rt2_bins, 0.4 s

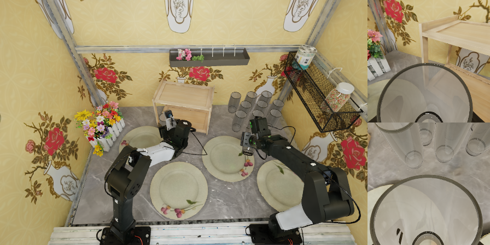R 390 -272 118, 61 -10 -79, -20 -98 -3, 66. L 474 150 168, 88 42 -23, 43 -90 0, 66. Camera -125 61 887, 64 0 -77, -2 -100 -1

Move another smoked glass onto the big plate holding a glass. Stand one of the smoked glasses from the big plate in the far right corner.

0 142 94 130 118 103 127 185 117 107 126 129 125 120 184
